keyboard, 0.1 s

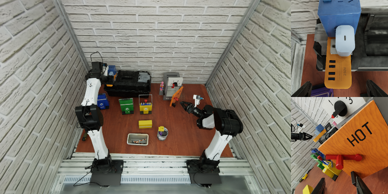R 291 737 525, -75 -1 66, 49 66 57, 44. L -289 636 668, 3 73 68, 100 2 -6, 79. Camera 885, 1 78 62, 100 -1 0

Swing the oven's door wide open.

R> r1
